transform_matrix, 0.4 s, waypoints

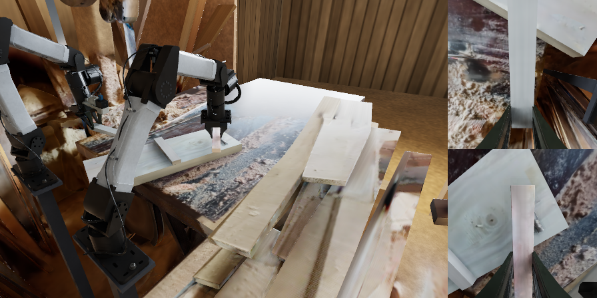R 478 -130 83, 19 16 -97, 64 -77 0, 28. L 239 265 96, 6 -26 -96, -99 -17 -1, 30. Camera -148 -677 485, 68 56 -48, 63 -77 0
right matrix: 0.744 0.642 0.186 0.478 0.622 -0.766 0.159 -0.130 0.244 -0.002 -0.970 0.083; gripper: 0.028
left matrix: 0.157 -0.986 0.056 0.239 -0.952 -0.166 -0.259 0.265 0.264 -0.013 -0.964 0.096; gripper: 0.030

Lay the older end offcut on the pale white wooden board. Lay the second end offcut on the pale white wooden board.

right matrix: 0.549 0.820 0.159 0.484 0.791 -0.572 0.218 -0.094 0.270 0.006 -0.963 0.088; gripper: 0.000
left matrix: -0.007 -1.000 0.011 0.233 -0.964 0.003 -0.264 0.205 0.264 -0.013 -0.964 0.097; gripper: 0.000
